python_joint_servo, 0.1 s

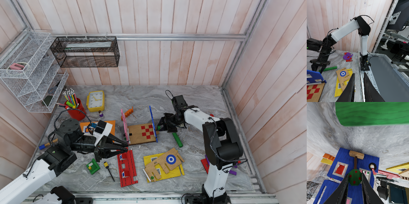R joints 17 106 68 -32 -33 98, 356 -108 76, 13 61 -78, -95 -14 -27, 27. L joints -31 53 38 5 63 -4, 137 40 307, -9 -99 -7, -98 7 19, 21. Camera -124 -62 877, 64 -1 -77, -1 -100 0
right.servo_j([0.295, 1.854, 1.192, -0.560, -0.582, 1.706])
right.gripper.move(0.027)
left.servo_j([-0.550, 0.917, 0.669, 0.085, 1.092, -0.065])
left.gripper.move(0.021)

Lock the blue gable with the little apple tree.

right.servo_j([0.348, 1.852, 1.221, -0.573, -0.465, 1.763])
right.gripper.move(0.016)
